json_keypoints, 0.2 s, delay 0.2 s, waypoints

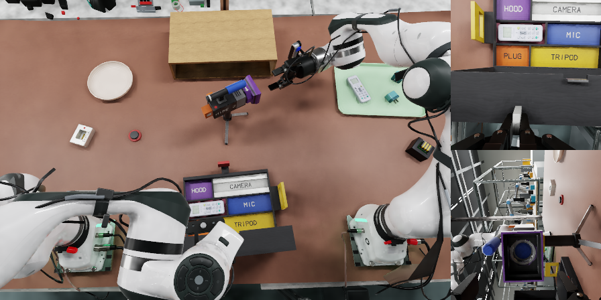R 502 -158 195, -44 90 0, 0 0 -100, 90. L -93 61 283, 4 1 -100, 10 -99 -1, 11. Camera -57 17 1048, 33 0 -94, -2 -100 0
{"right": {"points": [554.2, -265.6, 194.9, 502.0, -157.6, 249.8, 502.0, -157.5, 140.0]}, "left": {"points": [-97.8, 60.0, 403.4, -91.5, 45.8, 283.4, -94.7, 76.7, 283.6]}}

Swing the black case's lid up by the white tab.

{"right": {"points": [555.1, -265.2, 195.7, 502.9, -157.0, 250.4, 502.7, -157.4, 140.6]}, "left": {"points": [-157.1, 52.7, 387.3, -155.6, 43.1, 267.3, -157.9, 63.0, 267.4]}}
